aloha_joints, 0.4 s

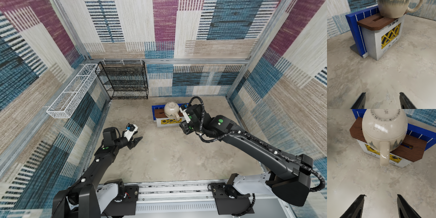R joints 44 81 77 -47 12 14, 298 -65 242, 58 30 -76, 45 -90 -1, 47. L joints 7 65 26 -3 47 34, 291 215 131, 59 -67 -45, -75 -66 -1, 51. Camera -46 56 799, 63 -1 -77, -3 -100 -1
[0.127, 1.137, 0.462, -0.051, 0.826, 0.593, 0.55, 0.771, 1.412, 1.352, -0.817, 0.204, 0.237, 0.51]

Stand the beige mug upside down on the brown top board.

[0.127, 1.137, 0.462, -0.051, 0.826, 0.593, 0.55, 0.776, 1.409, 1.343, -0.830, 0.213, 0.246, 0.52]
